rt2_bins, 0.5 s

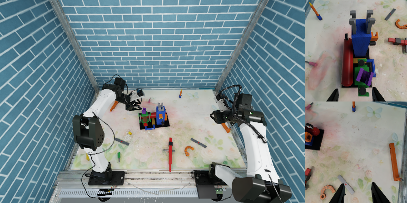R 275 -320 260, 59 14 -79, 24 -97 0, 37. L 378 123 220, 11 -70 -70, -99 -14 -2, 46. Camera -123 35 861, 64 0 -77, 0 -100 -1

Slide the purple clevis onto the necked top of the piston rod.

0 128 128 128 128 128 128 155 128 127 127 128 129 128 128
